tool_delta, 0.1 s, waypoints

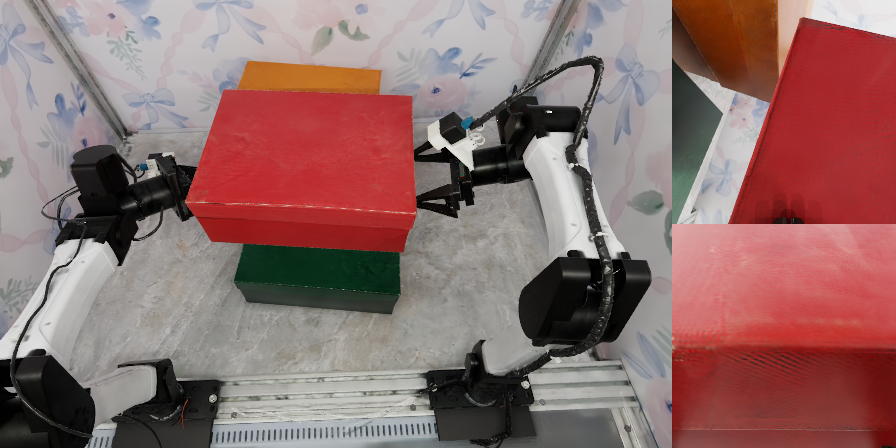R 128 530 420, -93 35 8, 8 1 100, 93. L -223 561 458, 79 21 58, 2 -95 31, 3. Camera 858, -1 85 53, 100 1 0

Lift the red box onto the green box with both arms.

R455491525503504498501 L458458512502483504499
